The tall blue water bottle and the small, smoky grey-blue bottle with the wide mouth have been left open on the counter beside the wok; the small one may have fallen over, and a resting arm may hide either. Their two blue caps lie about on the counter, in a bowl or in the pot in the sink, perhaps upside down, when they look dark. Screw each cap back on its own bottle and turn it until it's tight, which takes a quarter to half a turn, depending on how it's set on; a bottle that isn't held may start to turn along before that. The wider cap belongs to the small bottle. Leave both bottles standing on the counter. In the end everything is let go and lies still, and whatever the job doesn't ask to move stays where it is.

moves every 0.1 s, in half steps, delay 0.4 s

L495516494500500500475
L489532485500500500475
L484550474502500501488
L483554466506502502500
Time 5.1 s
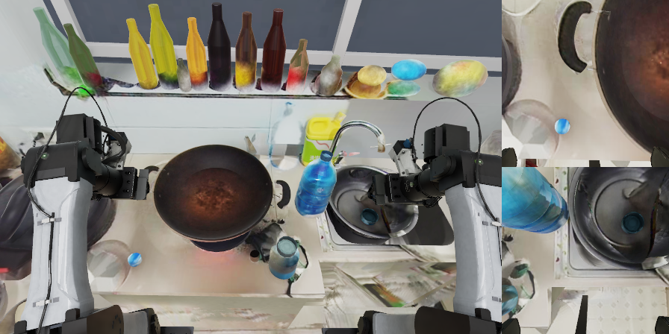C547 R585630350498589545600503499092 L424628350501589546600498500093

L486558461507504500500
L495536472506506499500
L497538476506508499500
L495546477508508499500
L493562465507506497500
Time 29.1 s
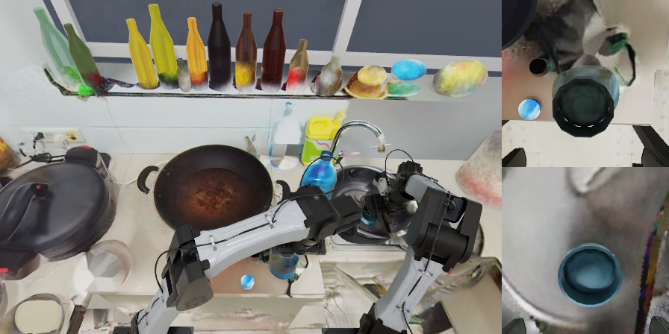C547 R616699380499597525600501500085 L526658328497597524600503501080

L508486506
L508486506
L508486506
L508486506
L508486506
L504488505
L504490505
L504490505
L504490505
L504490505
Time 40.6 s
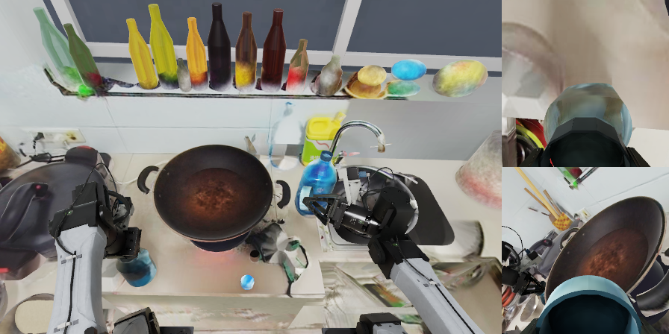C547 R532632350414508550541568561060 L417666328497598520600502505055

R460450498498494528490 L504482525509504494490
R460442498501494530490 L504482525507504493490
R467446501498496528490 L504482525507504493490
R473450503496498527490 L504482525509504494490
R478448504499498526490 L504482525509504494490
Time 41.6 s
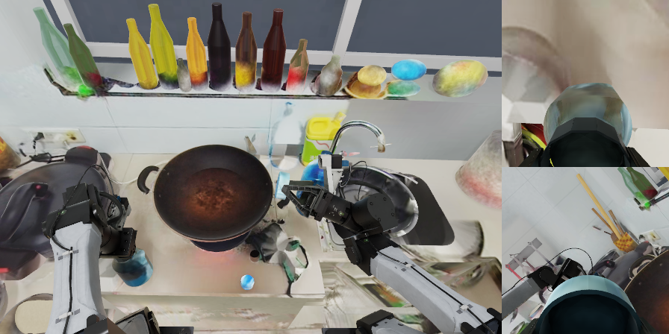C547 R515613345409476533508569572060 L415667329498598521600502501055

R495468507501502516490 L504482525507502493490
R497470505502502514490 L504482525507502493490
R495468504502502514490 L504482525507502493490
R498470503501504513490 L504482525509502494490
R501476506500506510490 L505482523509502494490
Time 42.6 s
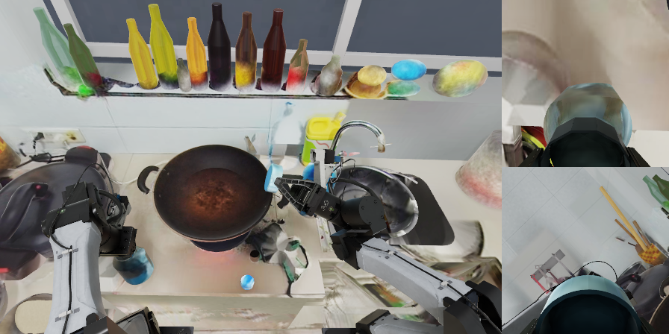C547 R509606344411463527494568573060 L415666330499598522600501501055

R507482505504506505490 L504488515505502496490
R507482505502506504490 L504488515505502496490
R507482505502506504490 L504488515505502496490
R507482505502506504490 L504488515505502496490
R507482505502506504490 L504488515505502496490
R507482505502506504490 L504492512
R506482502504506505490 L504496508
R506482502504506505490 L502498504
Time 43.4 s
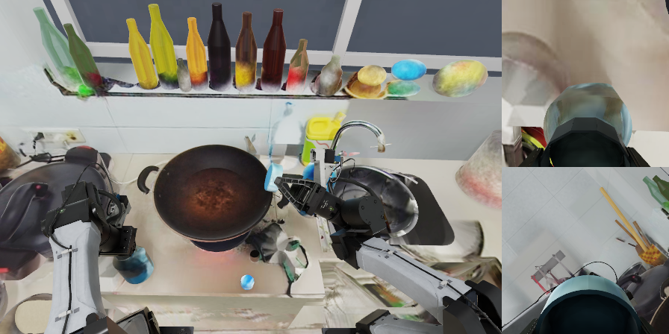C547 R509606344411463528494568573060 L415666330499597522600501501055

R506484502502506504490 L500498503
R506486502502504504490 L499498504
R504486501502504504490 L499498504
R506484499502504504490 L500498503
R506484499502504504490 L500496503
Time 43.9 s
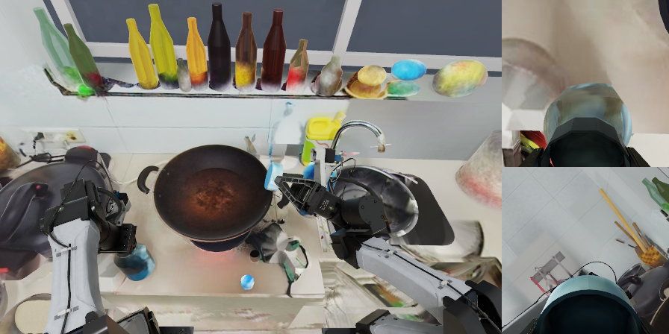C547 R510606345412462528494568573060 L415665331500597524600499501055

R506484499503504502490 L500496503
R506484499505504503490 L500496503
R506484499505504503490
R506484499505504503490
R506484499505504503490
R507484497504504505490
R506484499505504503490
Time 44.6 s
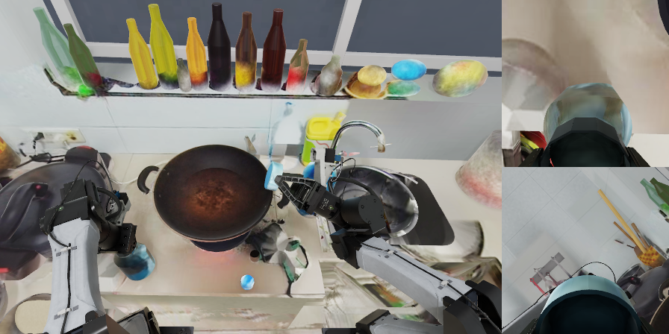C547 R510606345412463529495569572060 L415665332501597524600499501055

R504486498
R504488498
R504488498
R504488498
R504488498 L500504500
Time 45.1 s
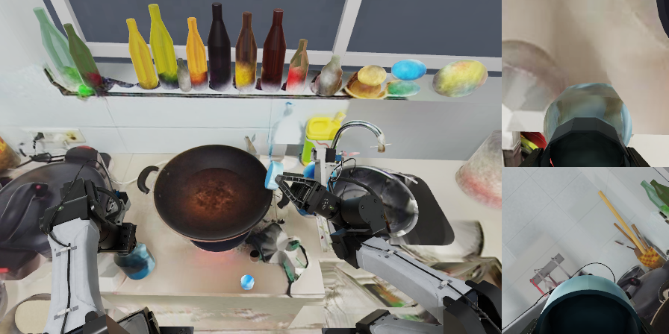C547 R510605345412462529495569573060 L415664332501597524600499501055

R504488498 L500506500
R504488498 L500512500
R504490498 L500518500
R503492495 L502518497
R503494495 L504526491
R503494495 L504532488495500497490
R501496496 L505532486493500495490
R501496496 L506534485493500495490
R502496497 L507534483492498497490
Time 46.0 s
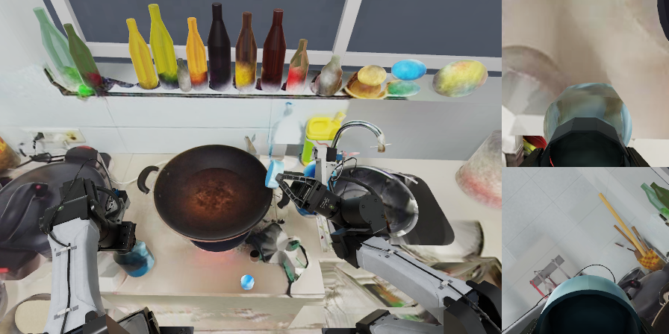C547 R510605346413461530495568573060 L414664333500596526600500501055

R502496497 L506534482491498496490
R502496497 L506532482491498496490
R501496496 L507534480491498496490
R502496497 L507534480491498496490
R502496497 L505534479490498497490
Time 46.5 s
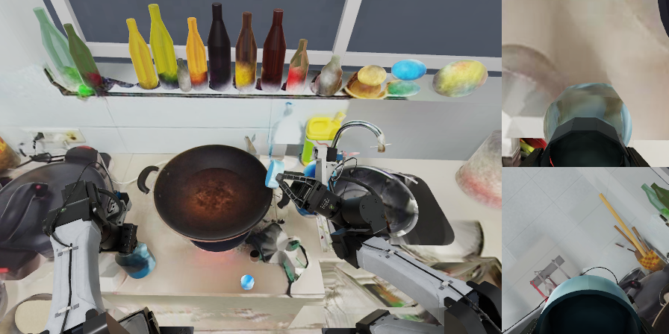C547 R510604345413461530495568573060 L415667333501597526600499500055

R502498497 L506532477488498496490
R501496496 L505532479490498497490
R501498496 L505532476488498496490
R502498497 L507536473486498495490
L506532475486498495490
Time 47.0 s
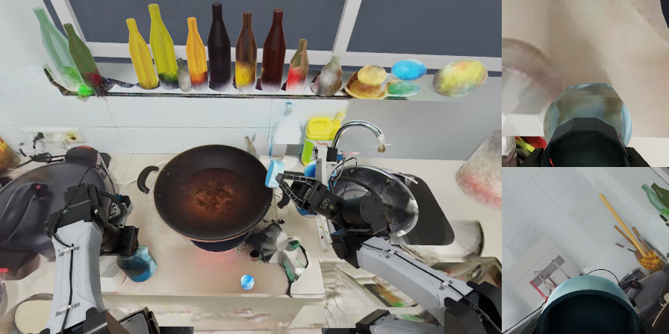C547 R510604345413461530495568573060 L415668332502597523600498500055

L506536470485498497490
L509540467482498494490
L509540467482498494490
L500500500500500500490
hold
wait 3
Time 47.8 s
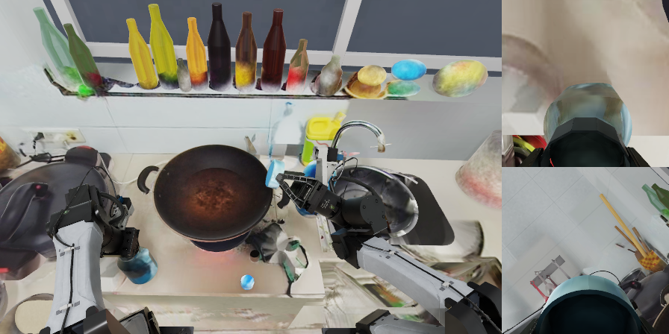C547 R510604345413461530495568573060 L416670331502597522600498500055

L501502498500500500531
L501502498500500500531
L501502498500500500525
hold
hold
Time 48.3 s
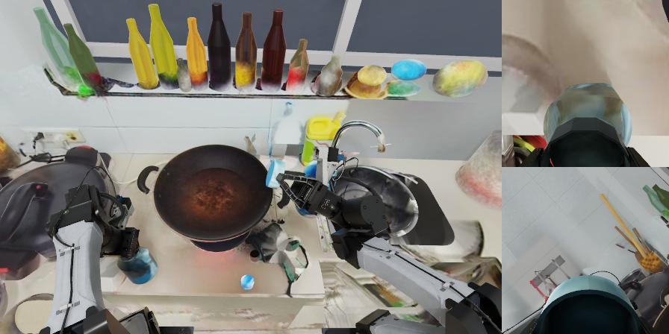C547 R510604345413461530495567574060 L416670331502597522600498500057

hold
hold
hold
L500484493
L498466489
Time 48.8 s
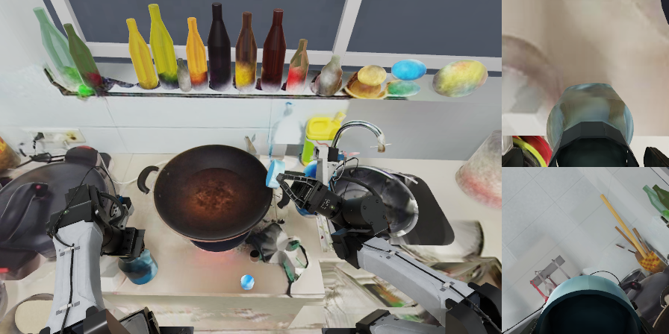C547 R510604345413460530495567574060 L416669331503597522600497500083

L518436488497498493500
L536414494498496486500
L557428509496492475500
L575452522493488468500
L575474522487486466500
L581474518485482465500
L582472519485480465500
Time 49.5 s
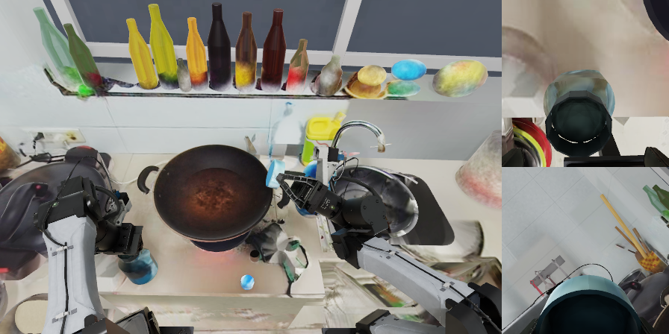C547 R510604345413460530495567574060 L419659329506598520600493500083

L579474517485480465500
L580472515484480464500
L584468513479480463500
L580470512480480466500
L581468511478480465500
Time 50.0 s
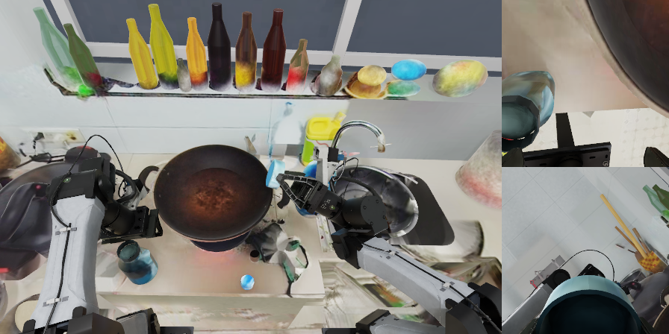C547 R510604345413461530495567574060 L434651333524596515597475504083

L582466509477480464500
L576468507477482467500
L577464508475482465500
L581460506474482464500
L573462505476484468500
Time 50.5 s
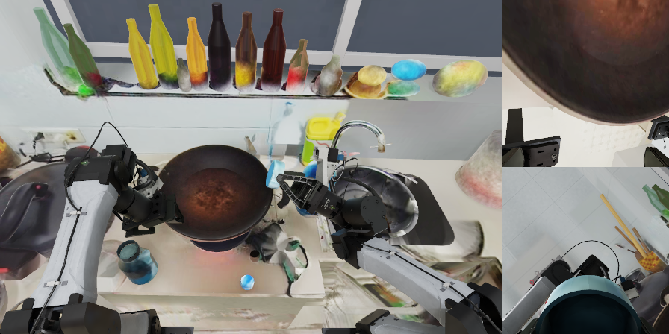C547 R510604345413461530495567574060 L449645336542590510589457515083

L577456506472484463500
L585448509468482458500
L591440510465484453500
L592434512463484452500
L588428514463486452500
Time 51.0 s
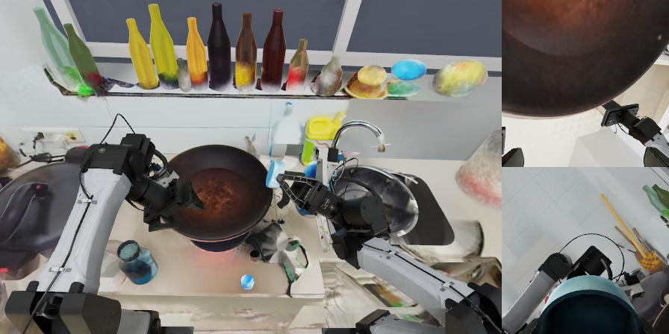C547 R510604345413461530495567574060 L463638338558581505578442526083

L585424511461488451500
L580420512459492451500
L575418512456494452500
L570416515456496452500
L566412515453500452500
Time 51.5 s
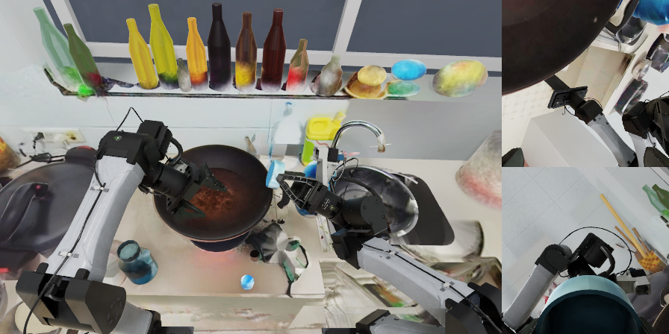C547 R510604345413461530495567574060 L479626341578563500557429541083

L556416511453502459500
L547424509454504465500
L530452502463504476500
L518476498470504486500
L512494496477502494500
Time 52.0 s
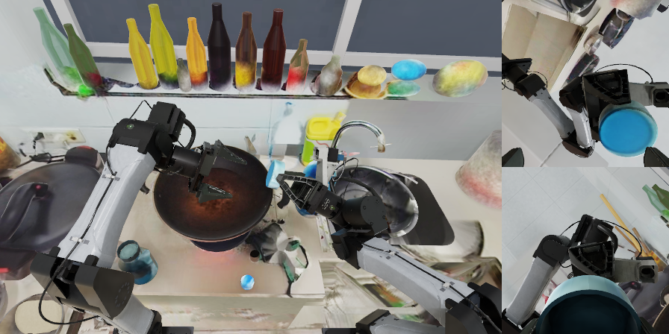C547 R510604345413461530495567574060 L492609346593537494534423554083

L510498500485502497500
L508502499487502498500
L507504497488504499500
L507506497491504499500
L507504500493504500500
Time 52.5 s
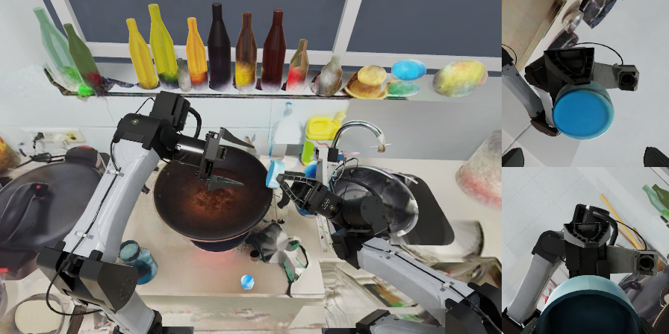C547 R510604345413461530495567574060 L496601347597524490525427563083

L507504500494502498500
L507506500494502498500
L507506500493502500500
L505510496490504500500
L505510496490504500500
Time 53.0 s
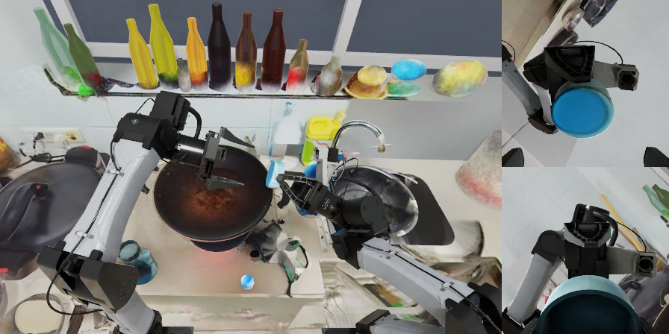C547 R510604345413461530495567574060 L496601347597523490524429566083

L507508497493504500500
L507506500
L507506500
L507506500
L507506500
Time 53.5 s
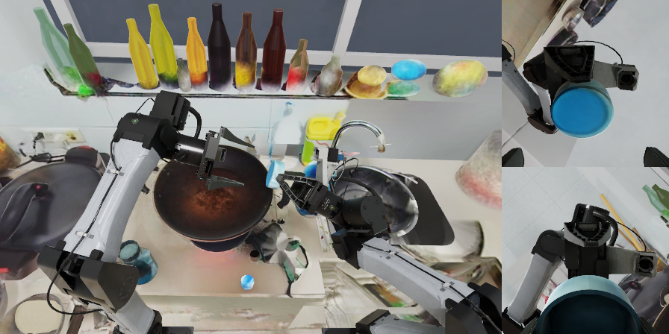C547 R510604345413461530495567574060 L496601347597523490524429566083

L507506500
L507506500
L507506500
L506504502
L504502501
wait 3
L507500497
L512502496
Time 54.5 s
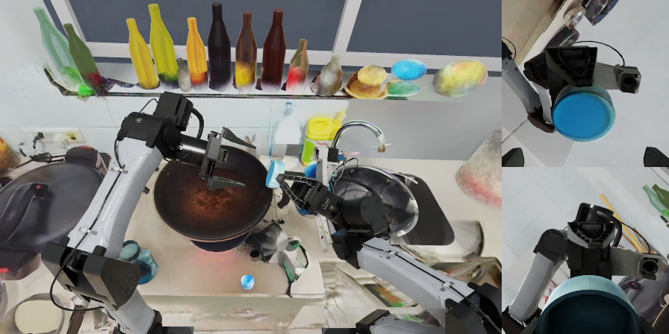C547 R510604345413461530495567574060 L497602347597523488525430567083

L529508491
L538516485492496501500
L527516480487494505500
L519514479483492507500
L518514488485492507500
L520518492488492506500
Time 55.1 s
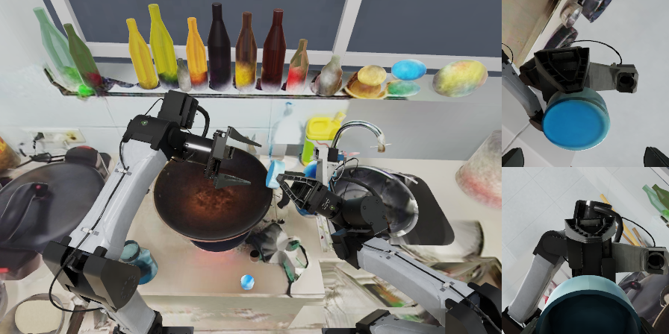C547 R510604345413461530495567574060 L501602348597521487525425561083

L516518494488492506500
L511516495490492507500
L508512496493492507500
L508512496495492507500
L510514497497492505500
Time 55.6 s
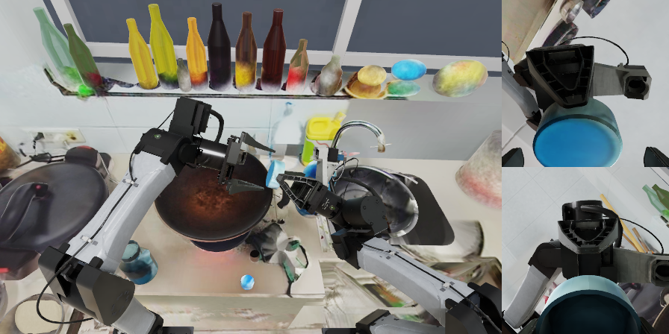C547 R510604345413461530495567574060 L508603346597520485525427563083

L511514495495492504500
L503510495494492505500
L498508496494492505500
L494506498497492505500
L494506498497492505500
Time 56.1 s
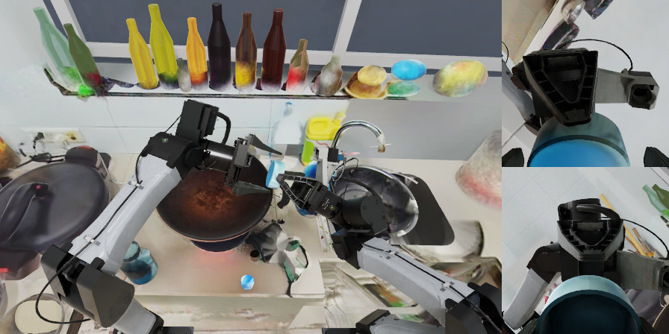C547 R510604345413461530495567574060 L511604345597521485525428564083

L492506497498492503500
L493506495498492503500
L493506495498494503500
L494504498498494503500
L494506498498494503500
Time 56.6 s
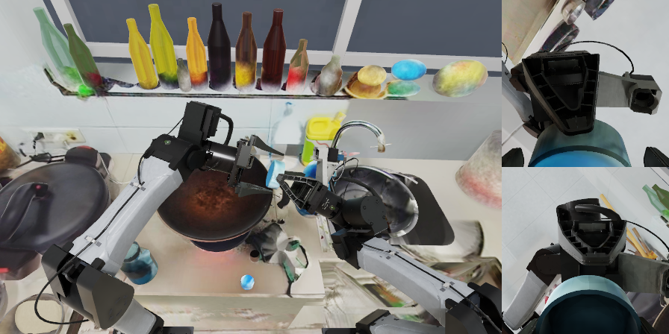C547 R510604345413461530495567574060 L512605345597521485525429565083

L494504498498494503500
L495504497498494503500
L494506498498494503500
L494506498498494503500
L494506498498494503500
L494504498498494503500
L494506498498494503500
L495504497498494503500
L494504498498494503500
L496504499499496504500
L496504499
L496502499
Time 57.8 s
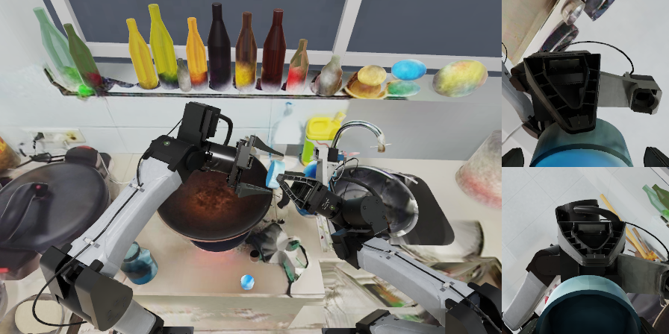C547 R510604345413461530495567574060 L512605345597521486525429566083

hold
hold
L499500502504496501460
L499500502504496501460
L497498500503496500460
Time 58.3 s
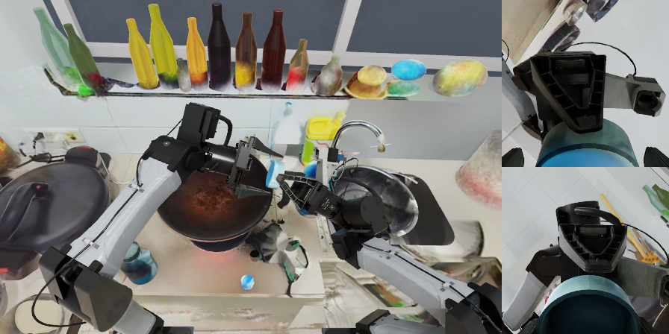C547 R510604345413461530495567574060 L512605344597522486526431568083

L497500500502496501460
L497500500502496501460
L497500500502496501460
hold
hold
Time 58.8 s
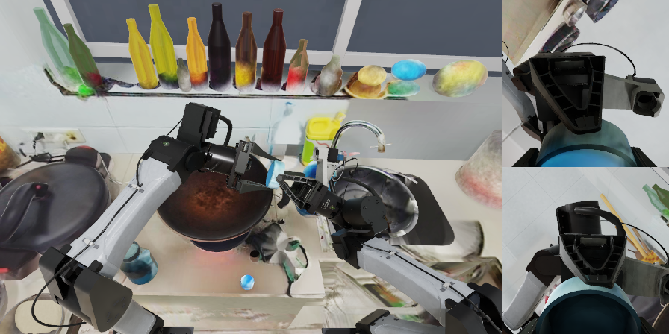C547 R510604345413461530495567574060 L512605345597522486525431568061

hold
hold
hold
hold
hold
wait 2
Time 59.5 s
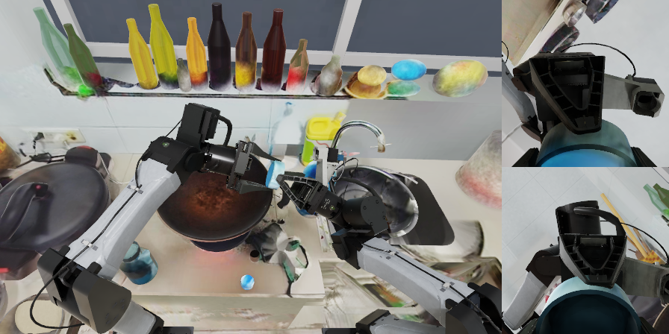C547 R510604345413461529494567574060 L512605344597522487525431568061

R499500502499500502532
R499500502497500500532
R500500503497500500525
hold
hold
hold
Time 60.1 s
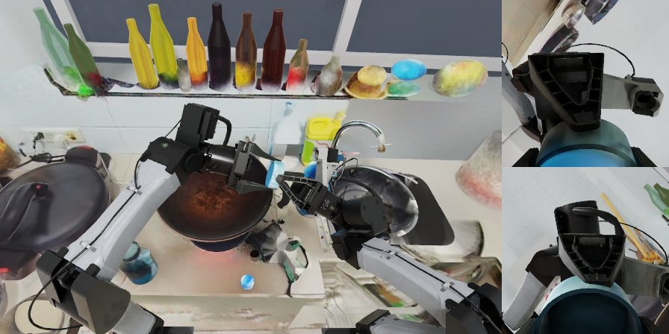C547 R510604344413461529494567574078 L511605344597523489524430567061

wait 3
R515506496
R531512490
R535538475504500498500 L487498501
R526560460505498496500 L475496504
R515564462503496492500 L471490506
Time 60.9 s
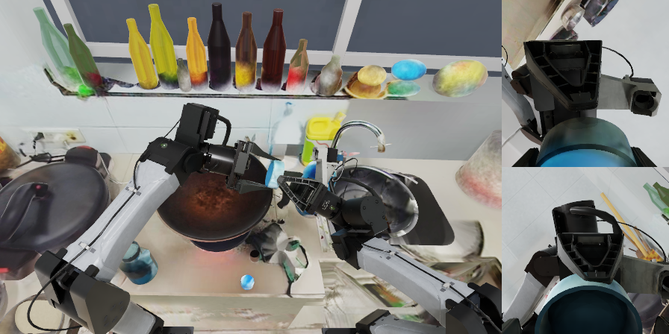C547 R510604345413461529494568573091 L511605345597523489524430567061

R492566463504496491500 L465486512507496500490
R476560461509496491500 L462486512507490505490
R464566455511498491500 L456490513504486508490
R472550473510502493500 L467486511508488506490
R471552479510506493500 L470490511509484509490
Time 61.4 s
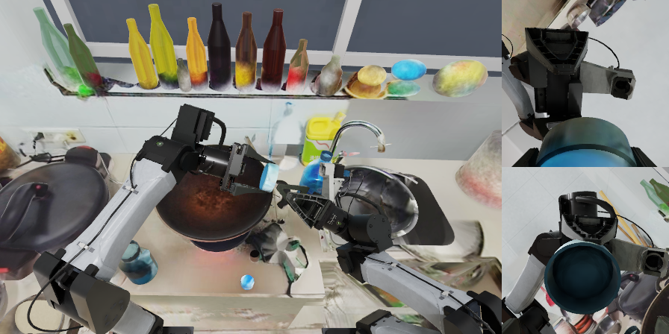C547 R515612340413461530494568573091 L508607344596524487526435572061

R466556476511508491500 L468494507505482513490
R459568468511508488500 L462498505502476518490
R472550480510510490500 L469492505507480515490
R473550483511510488500 L468492507505480513490
R467554477512510486500 L465498505500478517490
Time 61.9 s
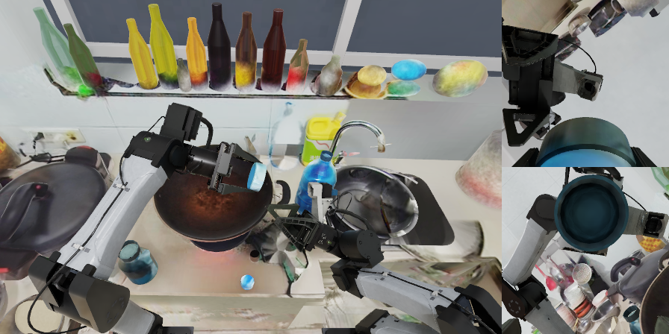C547 R508623331410464524494566575091 L501608345595529492524442578061

R458570470512510484500 L459504505496474519490
R472550480512510486500 L469498505501478516490
R470552486513512485500 L467498506501478516490
R461554482514512483500 L463506503496476517490
R450570474516510477500 L458512504493472520490
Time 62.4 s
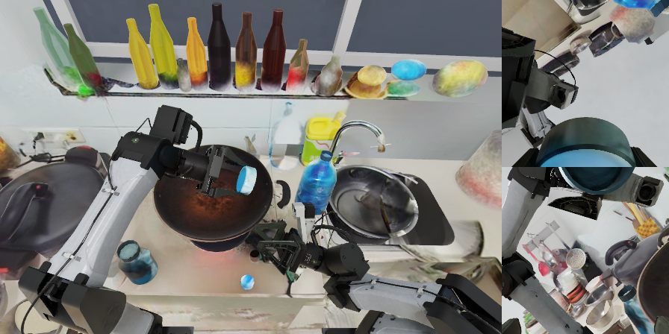C547 R500634323407470522498564577091 L495611345592538500521450584061

R468552487514512483500 L466508503496478517490
R465546495519514484500 L464514502494478518490
R455548495521514481500 L460520504492476519490
R437558492522512476500 L453524504491472520490
R453530501522510486500 L462518502493478517490
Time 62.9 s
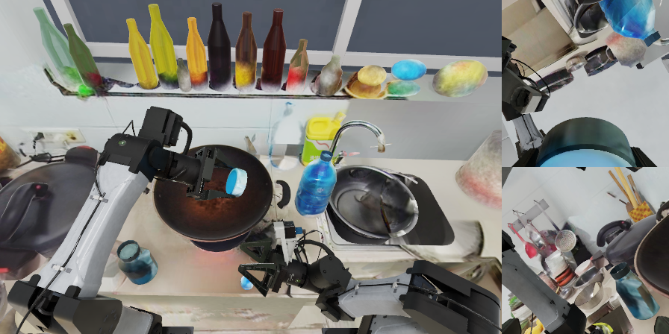C547 R491645316405479522505560580091 L490613345588547509515456588061

R448526507524510487500 L460522501492478519490
R439530510526510487500 L458526500491476520490
R424536510529510484500 L451530500489472522490
R445526508524508487500 L461522499493478517490
R446524513525508489500 L458524500492478519490
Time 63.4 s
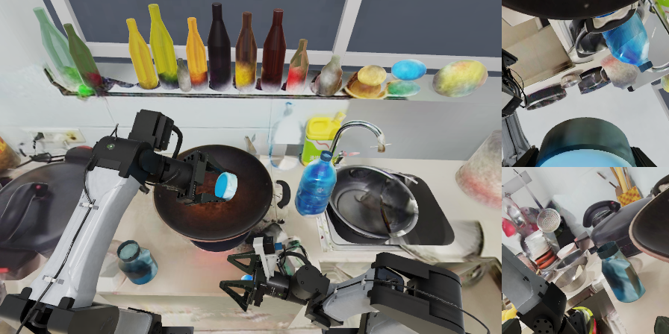C547 R482655313404489524515552584091 L484616344582555515508463593061

R437530516526508487500 L456528500488476521490
R424544517529506484500 L448532497487472522490
R445532512524504487500 L458524500492478519490
R445532515524504490500 L455526498492476519490
R437536519527504490500 L452528495488476521490
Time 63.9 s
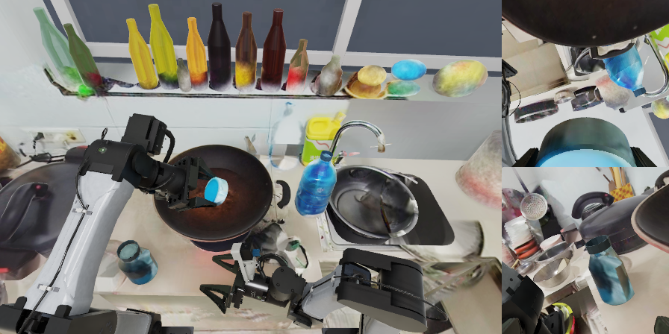C547 R470662314404495527522540589091 L478620343574564520500470596061

R426548521528504488500 L446534493485472524490
R446536513523504489500 L457524499492478519490
R447538516524504490500 L453526496491478520490
R441540522527502490500 L447528495488476521490
R432554527528502488500 L441534493485474524490
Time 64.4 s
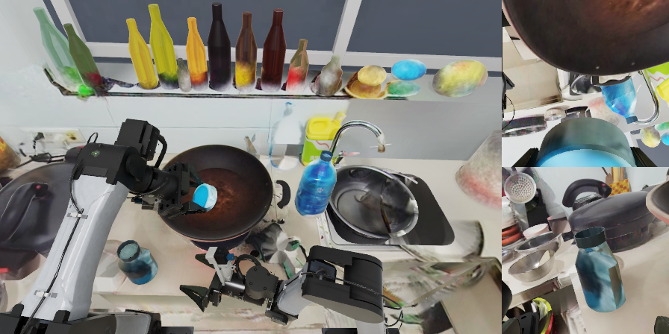C547 R457669317404498528527527592091 L471625342565573523490479597061

R452542520523502489500 L453526496491480520490
R453542521524502490500 L443532494488476524490
R445544525526502491500 L429540489482470529490
R457540519521502491500 L414550486477464533490
R480530511513500492500 L408552488476462537490
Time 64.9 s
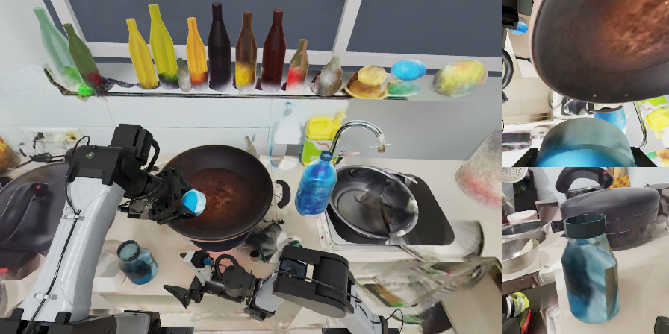C547 R445678321405501530530513595091 L463630341555580524480485597061

R494512505510500497500 L430538492484472530490
R492506504507500497500 L428538491482474529490
R495508504506500499500 L419544489479472529490
R495506504 L430540492481476526490
R495506504 L427544492478476528490
